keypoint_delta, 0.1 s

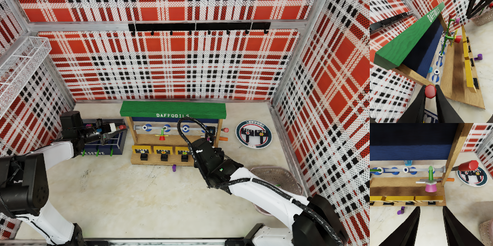R 80 701 444, 4 60 80, 100 0 -5, 43. L -263 681 545, 86 22 46, 26 60 -76, 19. Camera 877, -1 77 64, 100 1 0

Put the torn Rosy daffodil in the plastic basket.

R501495515497500499506500499 L500500500495488515505512485
